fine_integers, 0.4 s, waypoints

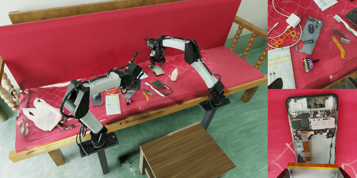R 468 -198 50, 9 1 -100, 0 -100 -1, 62. L 200 134 186, 59 -30 -75, -44 -90 1, 84. Camera -549 413 925, 67 -27 -69, -38 -93 0
46835,-19751,5020,-31328,33,-1474,6186,20007,13370,18614,27200,-6252,10236,8397

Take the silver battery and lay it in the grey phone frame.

48127,-19997,3464,-31371,-963,-2214,2071,18984,17722,18991,28911,-3683,9759,8412
